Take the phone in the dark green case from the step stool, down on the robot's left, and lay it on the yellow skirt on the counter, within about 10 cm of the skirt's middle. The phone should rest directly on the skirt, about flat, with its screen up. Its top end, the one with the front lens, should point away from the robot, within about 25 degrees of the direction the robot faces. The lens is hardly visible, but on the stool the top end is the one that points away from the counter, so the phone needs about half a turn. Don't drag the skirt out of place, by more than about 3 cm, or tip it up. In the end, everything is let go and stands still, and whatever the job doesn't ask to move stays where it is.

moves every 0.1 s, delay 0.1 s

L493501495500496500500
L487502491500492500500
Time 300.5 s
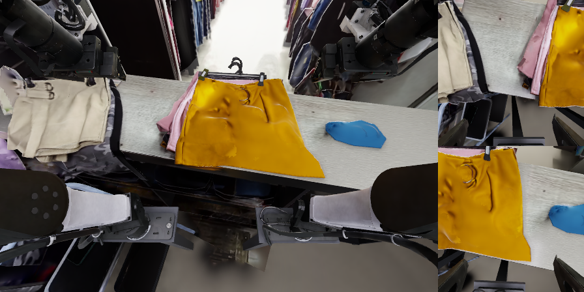C557 R572565336495590544600504503092 L433565346496591542600505499092

L477504483500486500500
L470504476501482501500
L466503472501479501500
L465503472501478501500
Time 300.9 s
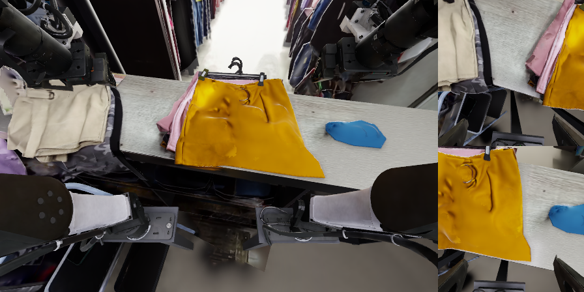C557 R572565336495590544600504503092 L423568340490591539599504516092

L465505473501478501500
L466507473500478501500
L467507473500478501500
L467508472500478501500
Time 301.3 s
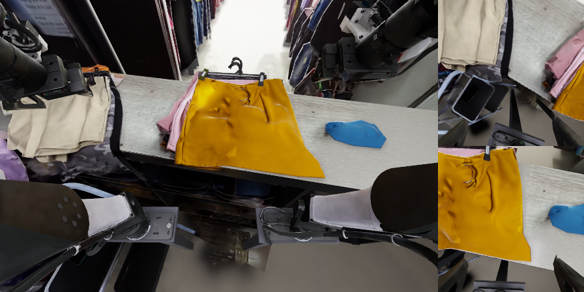C557 R572565336495590544600504503092 L411570332481592535593504537092

L468509471500477501500
L469509471500477501500
L470510471500477501500
L470511470500477501500
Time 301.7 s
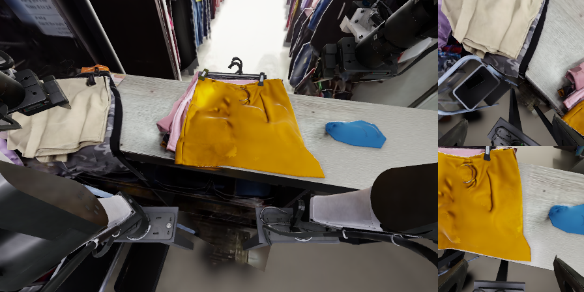C557 R572565336495590544600504503092 L397574320472592528578505562092

L471513469500477500500
L472513468500477500500
L474514468499477500500
L476515468499477500500
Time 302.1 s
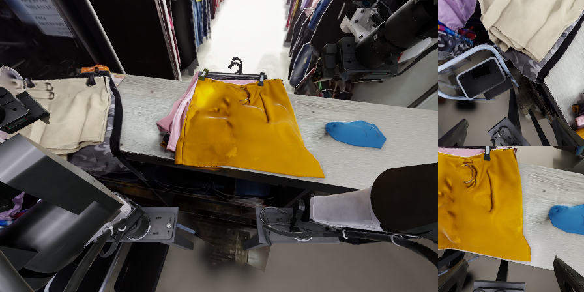C557 R572565336495590544600504503092 L386579308467593519560505580092

L477517467499476499500
L478519467499476499500
L479521466499476498500
L481523466499476497500
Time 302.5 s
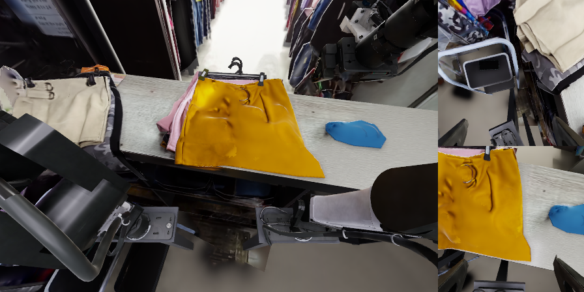C557 R572565336495590544600504503092 L377585296464593509538505592092

L482526467499476497500
L484528468499476497500
L486531469499476496500
L487532469499476496500
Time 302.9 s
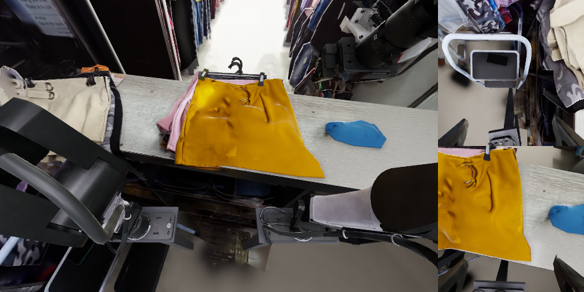C557 R572565336495590544600504503092 L371593286466594501517505598092

L488535471499477496500
L489536473499477496500
L491538475500477496500
L492539477500478497500
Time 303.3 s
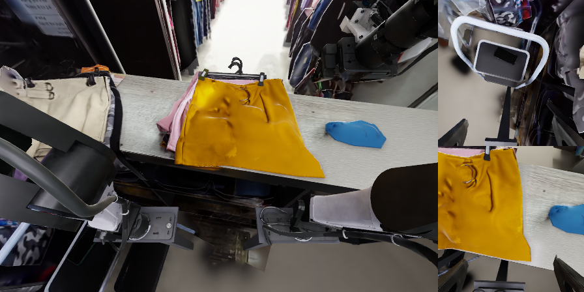C557 R572565336495590544600504503092 L366604276470595493494505600092

L493540479500478497500
L495540480500479496500
L496541481500479496500
L496542483500480496500
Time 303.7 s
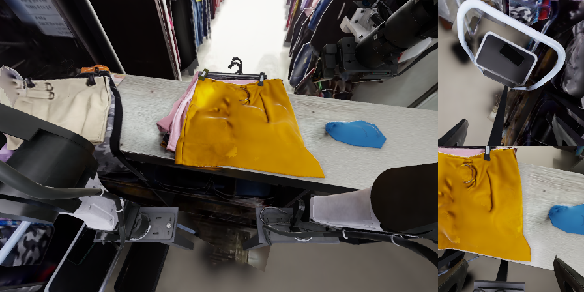C557 R572565336495590544600504503092 L363619268475596488472505596092

L497543485500481497500
L499544486500481497500
L500544487500481496500
L501543488500482496500
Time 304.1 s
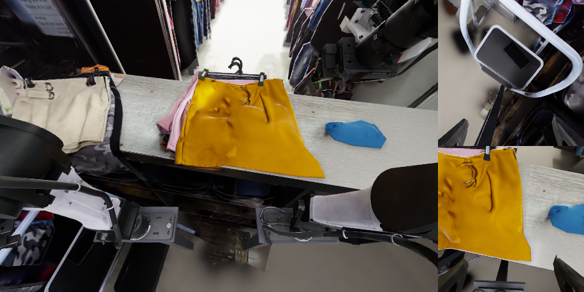C557 R572565336495590544600504503092 L361634264480597485456505590092

L501543489500483497500
L502544490500483497500
L502544490500483497500
L503545491500484497500
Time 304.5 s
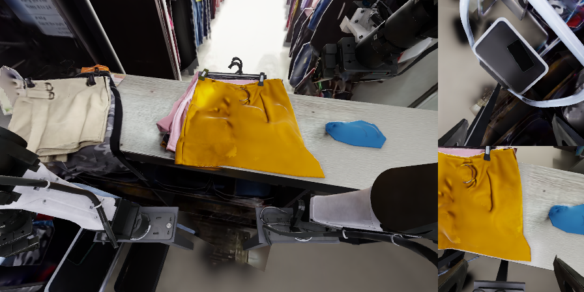C557 R572565336495590544600504503092 L360648261484597484443505582092

L503544492500484497500
L504544493500485497500
L504544493500485497500
L504544493500485497500
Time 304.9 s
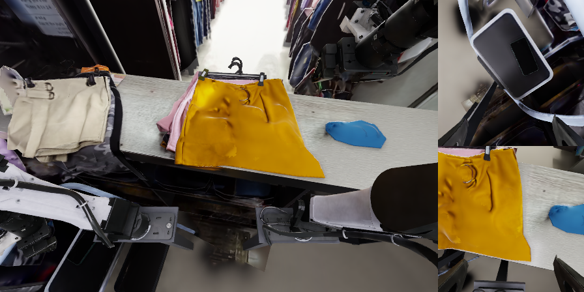C557 R572565336495590544600504503092 L360663260488598483433505574092

L503544493500486497500
L499542493500486499500
L494540494500487500500
L490539495500487501500
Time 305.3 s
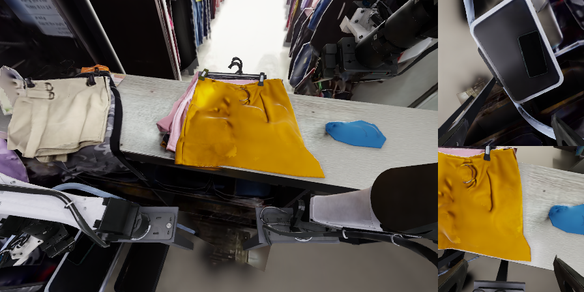C557 R572565336495590544600504503092 L363679258495599484424507565092

L490540495500487501500
L491541495500488501500
L492541495500488501500
L493542496499489500500
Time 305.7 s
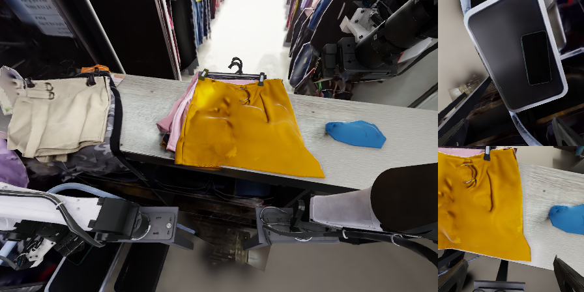C557 R572565336495590544600504503092 L362694258497599484418506557092

L493542497499490500500
L492542497499490501500
L492542498499491501500
L493542499499492501500
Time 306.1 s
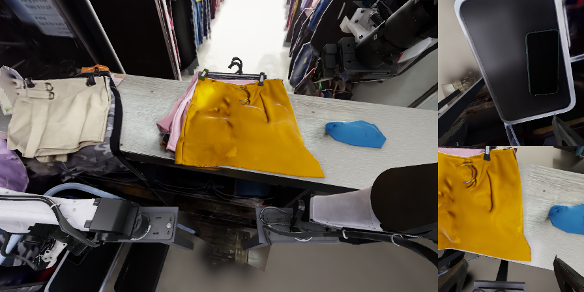C557 R572565336495590544600504503092 L361708258499599485414507550092

L494539499499493501500
L495534499499494501500
L495528499499495501500
L495518499499496502500
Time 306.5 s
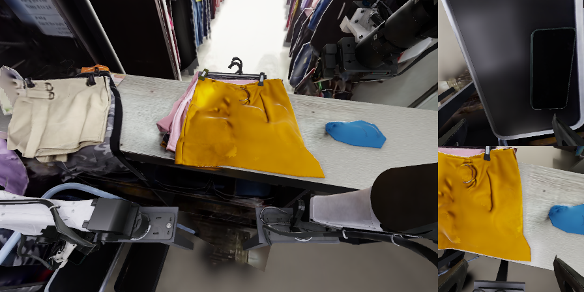C557 R572565336495590544600504503092 L361720257501599485411507545092

L495515499499497502500
L495514500
L496515500
L498514500
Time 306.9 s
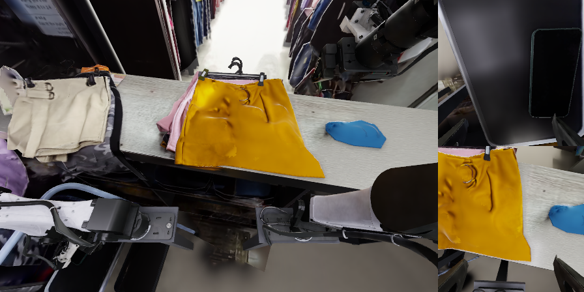C557 R572565336495590544600504503092 L360724257500599485410506543092

L498513500
L497512501499499500500
L497512501
L498511501
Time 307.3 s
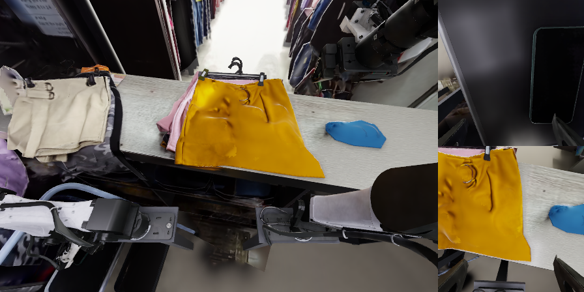C557 R572565336495590544600504503092 L359727257499599485409506542092

L500509501
L501506501
L500504501
L500503501
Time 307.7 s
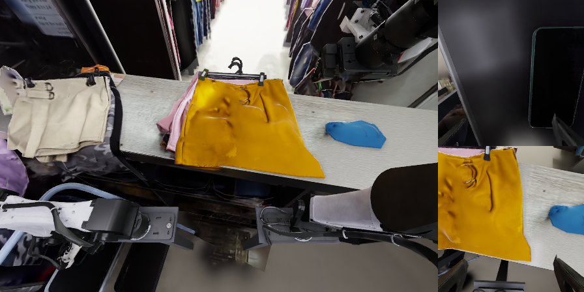C557 R572566336495590544600504503092 L358729257499599485409506542092

L500504501
L500504501
L501503501
L502501500
hold
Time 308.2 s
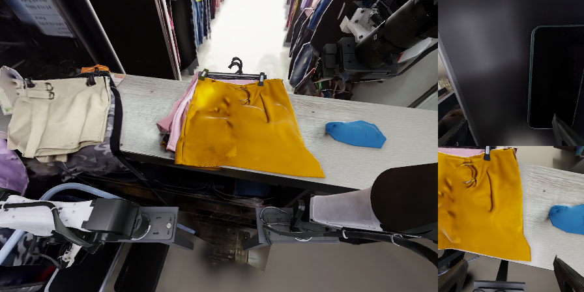C557 R572565336495590544600504503092 L358729258499599485409505542092

hold
hold
hold
hold
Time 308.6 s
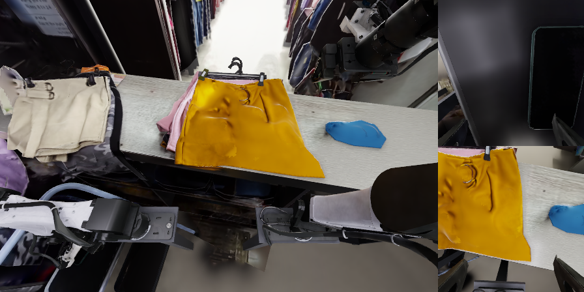C557 R572565336495590544600504503092 L358729258499599484409506542092

L499509498
L497517495
L493521495
L490520495500499500500
L480513499
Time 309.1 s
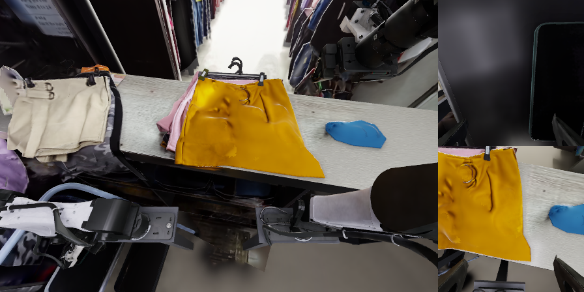C557 R572565336495590544600504503092 L357736258500599484409507542092

L474507500
L471502502
L471500503
L475500504
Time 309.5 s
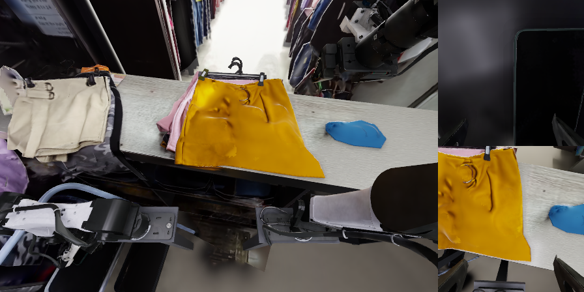C557 R572565336495590544600504503092 L350738258500599484409507541092

L479501505
L486501504
L488501502
L489502501
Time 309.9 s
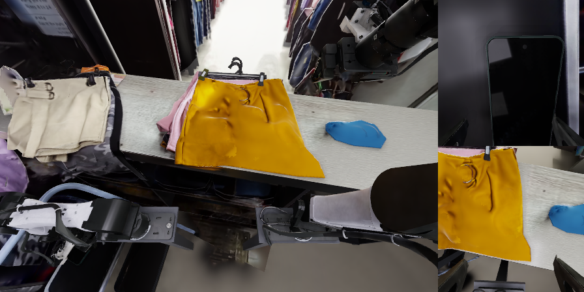C557 R572566336495590544600504503092 L344738259500599484409506541092

L491502501
L493503500
L495505499
L497505499
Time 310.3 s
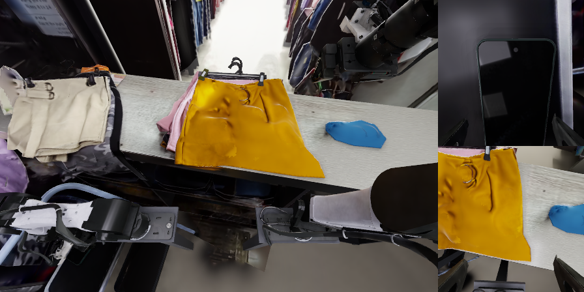C557 R572566336495590544600504503092 L342739260500599484409506541092

L498505498
L497505497
L496505496
L497505496
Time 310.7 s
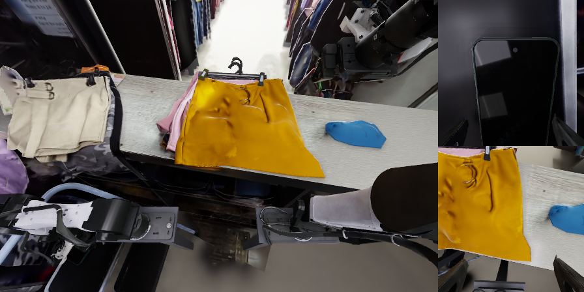C557 R572566336495590544600504503092 L342741260500599484409506541092

L497503496
L498501496
L497500497
L497500497
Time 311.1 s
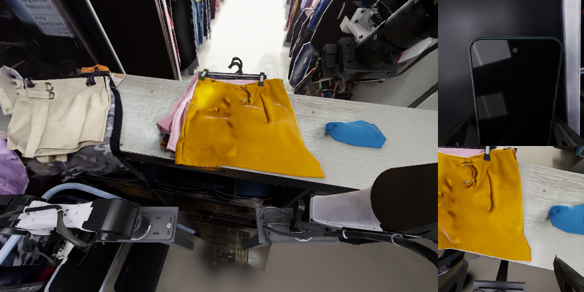C557 R572566336495590544600504503092 L341742260500599484409506541092

L497499497
L498499497
L498500498
L498500498
L499500498
hold
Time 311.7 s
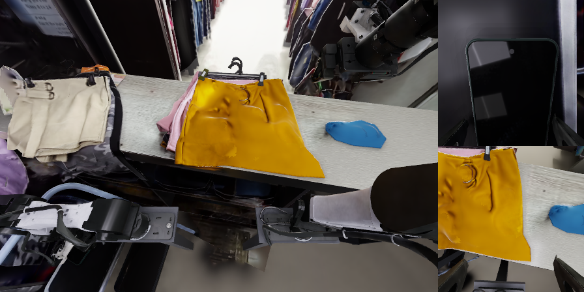C557 R572566336495590544600504503092 L341742260499599484409506541092

hold
hold
hold
hold
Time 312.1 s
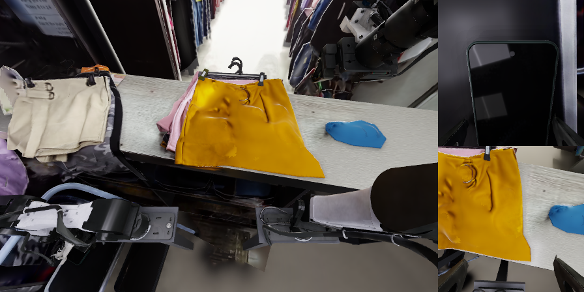C557 R572566336495590544600504503092 L341742259499599484409506541092

hold
L501500500500500500460
L501500500500500500460
L502500500500500499460
L502500500500500499460
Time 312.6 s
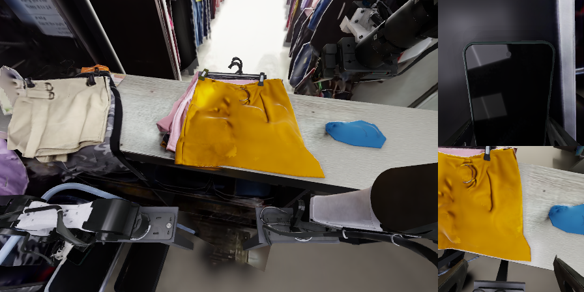C557 R572566336495590544600504503092 L341742259499599484409506541078

L501500500500500500460
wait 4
L502495500
L503491500
L508488499
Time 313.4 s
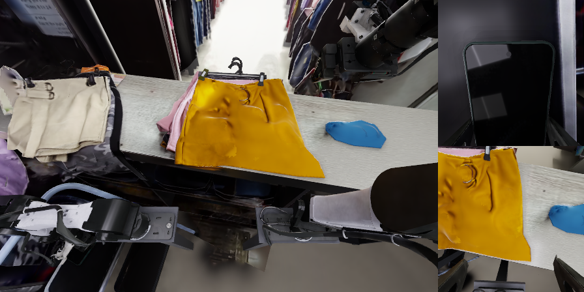C557 R572566336495590544600504503092 L341742259499599484409506541078

L509485498500499500490
L509483497
L507481496
L507473496500500504490
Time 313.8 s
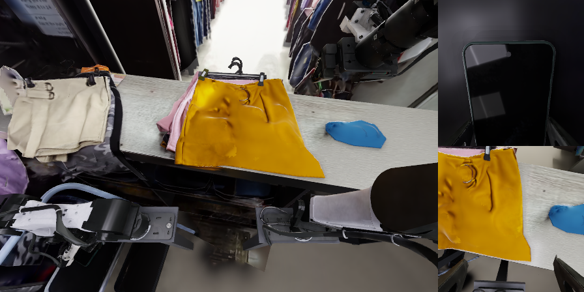C557 R572566336495590544600504503092 L351742258504599484409510541079

L505466496500502505490
L499446497500506506490
L490428498500510507490
L479416500500513508490
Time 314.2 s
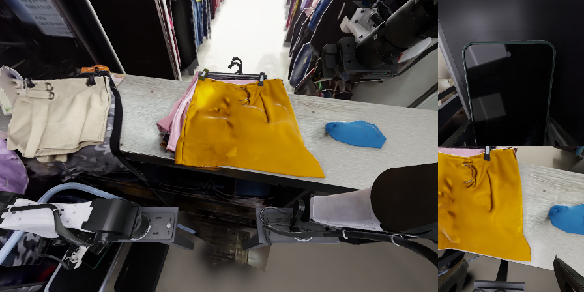C557 R572566336495590544600504503092 L364734256507598483411514543079

L471413502500515510490
L473415503500516509490
L479417503500516508490
L484418503500517507490
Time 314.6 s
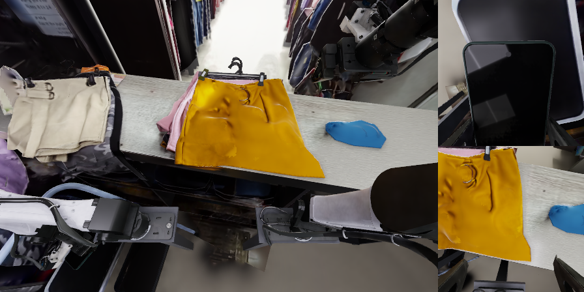C557 R572566336495590544600504503092 L362705257500598482418510556078

L486418504500517506490
L486418504500517507490
L485418504500517508490
L486418504500517508490
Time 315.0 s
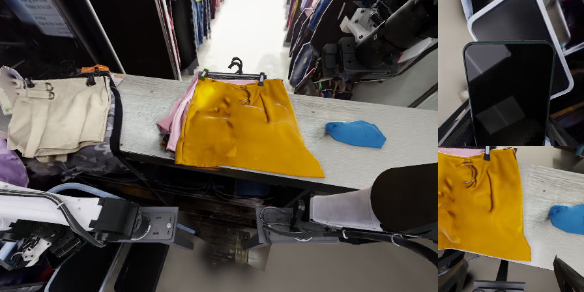C557 R572566336495590544600504503092 L362681258497598482428510569078

L488419504500517508490
L489419505500518508490
L491419505500518508490
L492419508500519508490
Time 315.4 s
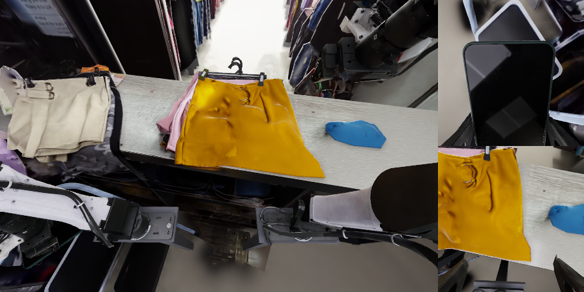C557 R572566336495590544600504503092 L363657259494598483440511580078

L492419511500519509490
L490417517501521512490
L489415522501522514490
L494419531502524514490
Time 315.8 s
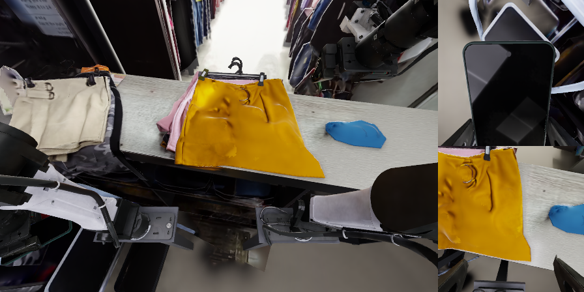C557 R572566336495590544600504503092 L368638261493598483453512588078

L499424536502525513490
L503435538502524512490
L504443538503521512490
L506452537503519511490
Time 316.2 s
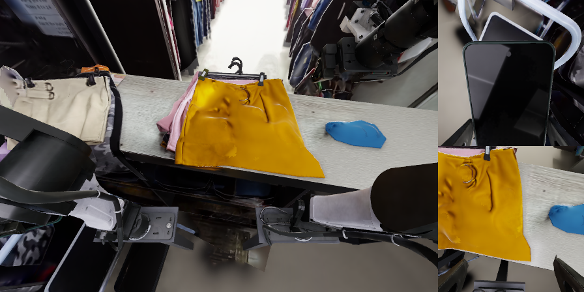C557 R572566336495590544600504503092 L373618274485598486479510597078

L508457538503517511490
L509462539504517511490
L510464539504515511490
L512467539504514510490
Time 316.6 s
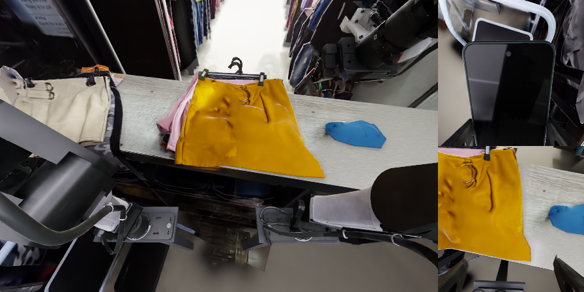C557 R572566336495590544600504503092 L379612285481598490497510599078

L513469540504512510490
L514471539505511510490
L516473538506510510490
L518474537506509510490
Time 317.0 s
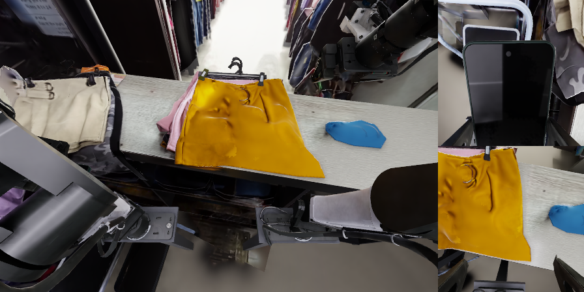C557 R572566336495590544600504503092 L388608299478597494518510598078

L519474537506509509490
L520475536507509509490
L521475536508509508490
L524476535508508507490
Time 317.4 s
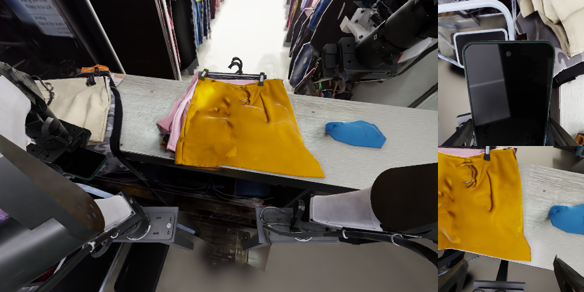C557 R572566336495590544600504503092 L397607311475597498534510594078

L525476535508508507490
L526478534508508506490
L527480533507508505490
L528482532507508505490
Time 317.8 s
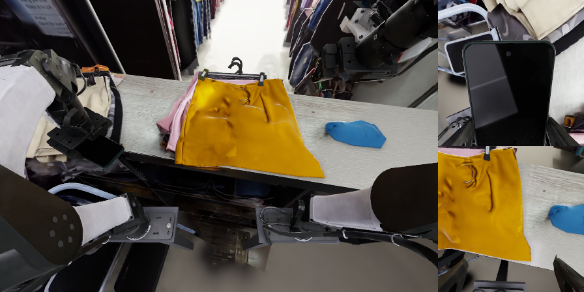C557 R572566336495590544600504503092 L407604320473596503546510588078

L529482532508508504490
L530482532508509504490
L531482532508509503490
L533483532508509503490
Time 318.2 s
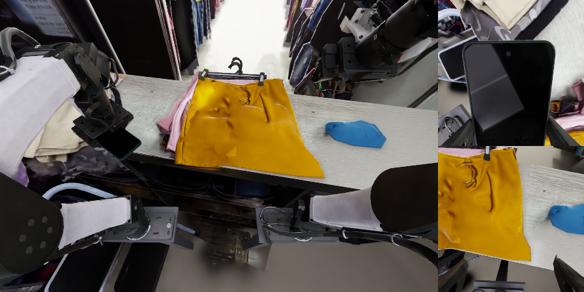C557 R572566336495590544600504503092 L420604330473596508560511579078

L534483531508509502490
L535484531508509502490
L535484531509509501490
L537484531509509501490
